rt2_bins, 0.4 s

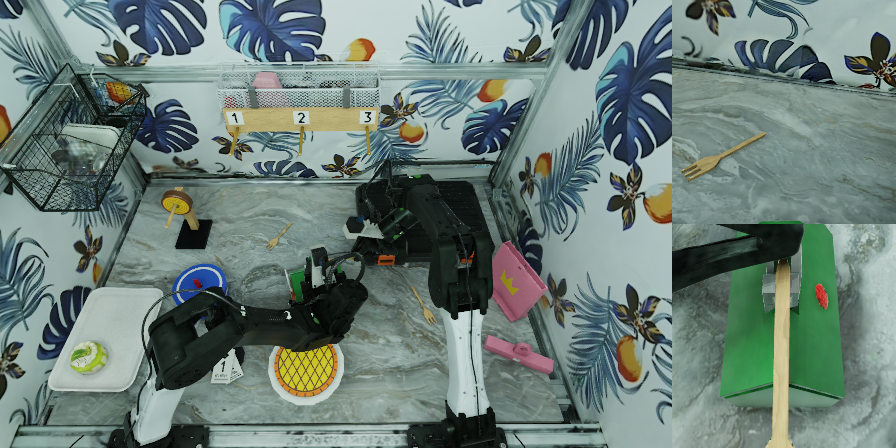R 409 -114 110, -21 70 -68, 96 29 0, 20. L 370 -10 133, 95 26 -15, 27 -96 1, 31. Camera -127 -58 898, 63 0 -78, -1 -100 0

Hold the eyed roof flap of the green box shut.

0 128 128 128 128 128 128 232 128 128 128 128 128 128 189
